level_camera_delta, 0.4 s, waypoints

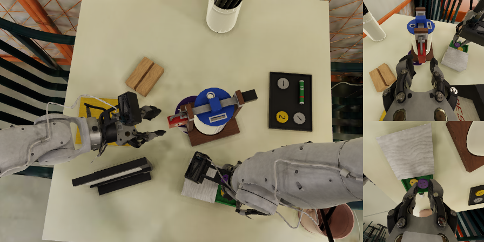R 120 851 42, -16 99 7, 42 0 91, 25. L -57 780 178, 91 35 23, 25 -1 -97, 38. Camera 915, 0 97 23, 100 0 0

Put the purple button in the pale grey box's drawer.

R502512500500500500475 L500500500500500500501
